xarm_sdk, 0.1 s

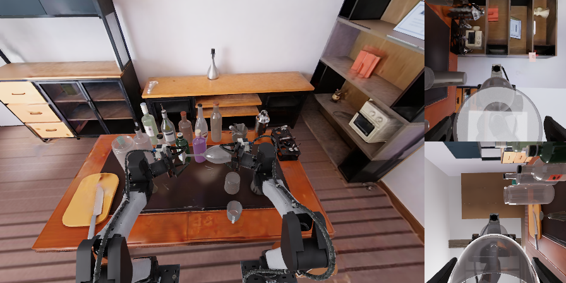R 376 -64 313, 43 90 -1, -2 0 -100, 74. L 358 90 316, 48 -87 -2, 3 -1 100, 92. Camera -102 -6 872, 70 -3 -72, -4 -100 0
right.set_servo_cartesian([375.6, -64.0, 313.1, -90.7, 1.0, -25.4])
right.set_gripper_position(677)
left.set_servo_cartesian([358.0, 89.6, 316.2, 91.4, 1.5, 29.1])
left.set_gripper_position(840)

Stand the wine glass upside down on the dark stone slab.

right.set_gripper_position(300)
left.set_servo_cartesian([365.5, 86.2, 315.7, 91.5, 0.8, 30.5])
left.set_gripper_position(846)
